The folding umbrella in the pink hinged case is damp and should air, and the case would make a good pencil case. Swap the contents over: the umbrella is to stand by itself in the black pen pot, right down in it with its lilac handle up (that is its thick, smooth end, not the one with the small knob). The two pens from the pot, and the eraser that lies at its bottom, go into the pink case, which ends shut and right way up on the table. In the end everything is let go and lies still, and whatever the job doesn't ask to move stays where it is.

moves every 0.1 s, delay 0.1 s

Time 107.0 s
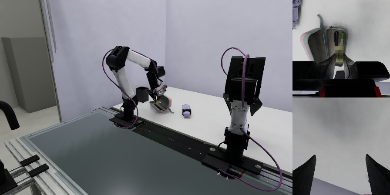C520 R620601455510589544401512499094 L524615538532594487412524458020

L511498496501503495490
L510496498501502495490
L509494500500501495490
L508494500500501496490
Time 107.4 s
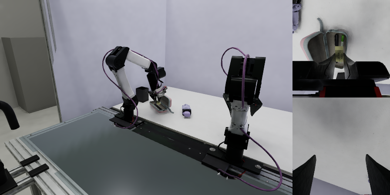C520 R620601455510589544401512499094 L525616537532594487412525460020

L507494500500501496490
L506494500500501496490
L506494500500501497490
L505495500
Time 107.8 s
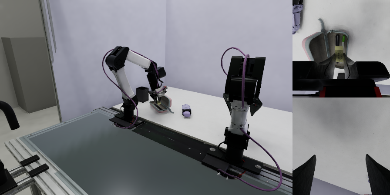C520 R620601455510589544401512499094 L526616537534593487412526461020

L504496501
L503496501
L503497502
L503497502
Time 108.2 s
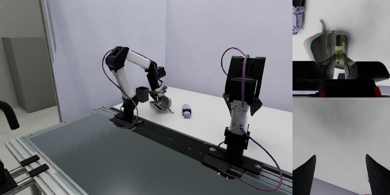C520 R620601455510589544401512499094 L526615536535593486412527461020

L502497502
L502498502
hold
hold
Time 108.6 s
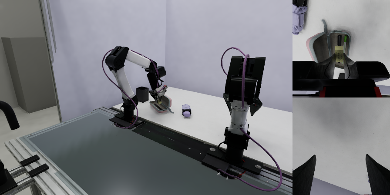C520 R620601455510589544401512499094 L527615537535593487412528461020

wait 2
L504508503500499499490
L508514506501499499490
L510519508501499498490
L506519505
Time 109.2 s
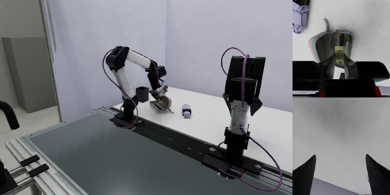C520 R620601455510589544401512499094 L529615538537592488413531462020

L501520500
L497519498498500502490
L495520496498500503490
L494521495497500504490
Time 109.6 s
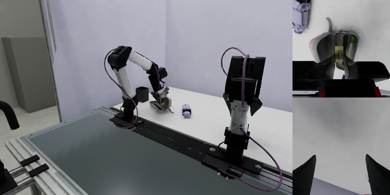C520 R620601455510589544401512499094 L531618540539591490413533462020

L494521494497499503490
L494520494497499503490
L494520494497499503490
L494517494497499503490
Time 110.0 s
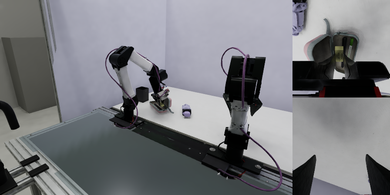C520 R620601455510589544401512499094 L532621540538592489413532462020

L493514494497499503490
L493512494498499503490
L492511494497499503490
L492511493497499503490
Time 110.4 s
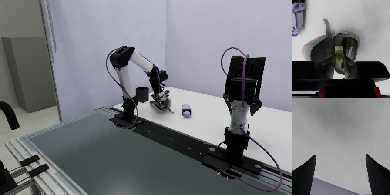C520 R620601455510589544401512499094 L532622540538592489413532463020

L491511493497499504490
L492510494497499503490
L495506496
L497503498
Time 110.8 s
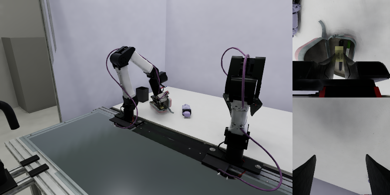C520 R620601455510589544401512499094 L531624539536592487412530462020

hold
hold
hold
L500499500500500500514
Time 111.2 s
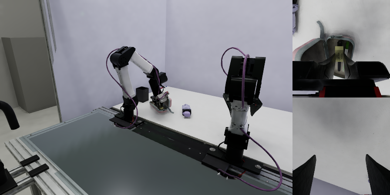C520 R620601455510589544401512499094 L530625538536592487412528461020

L500499500500500500512
L500499500500500500511
hold
hold
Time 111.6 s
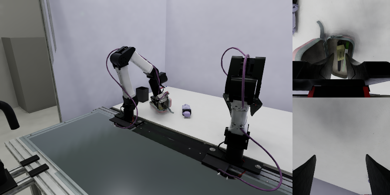C520 R620601455510589544401512499094 L530625538536592487412528461032

hold
L496491498499500501500
L492482495498500503500
L490466496498500504500
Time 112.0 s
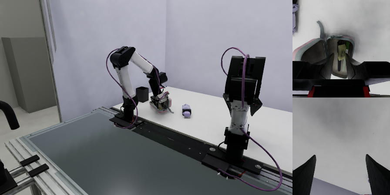C520 R620601455510589544401512499094 L530625538535593486412528461032

L491451499500501504500
L494440505501500505500
L493438507500500508500
L499446512500500512500
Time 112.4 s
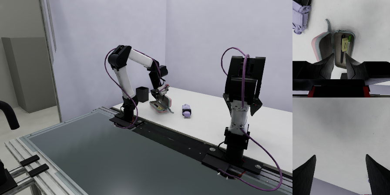C520 R620601455510589544401512499094 L530611539535593486412527461032

L505455518500501517500
L507477517499501518500
L506491514499501517500
L501500509500500513500
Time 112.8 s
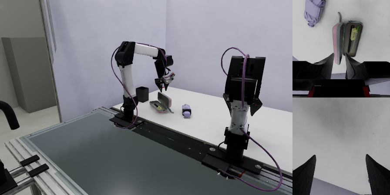C520 R620601455510589544401512499094 L536598544528595486410521461032

L500500507501500511500
L502497509502500508500
L504496509503500507500
L504497509503500506500
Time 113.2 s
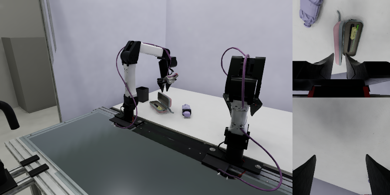C520 R620601455510589544401512499094 L538600546519597483409511461032

L503497508503501506500
L503497508503501505500
L502496508503501505500
L500496506503501504500
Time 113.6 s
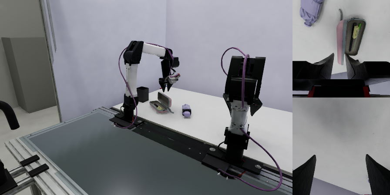C520 R620601455510589544401512499094 L540600548516597483408508461032

L498496505503501504500
L497496503502501503500
L497496503502501503500
L498495503503501503500
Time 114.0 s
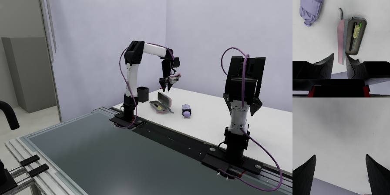C520 R620601455510589544401512499094 L541600549514598483408507461032

L498495504503501502500
L498496503502501502500
L498498502
L498500501
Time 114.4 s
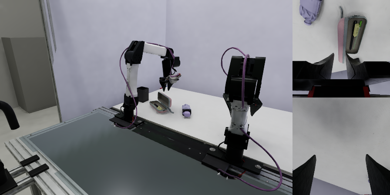C520 R620601455510589544401512499094 L540599549513598485408506461032

hold
hold
hold
hold
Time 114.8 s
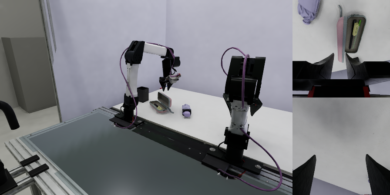C520 R620601455510589544401512499094 L540599550512598485408505461032

L500504499501501498535
L500508499501502497535
L500514498502502496525
L500517499502502495500
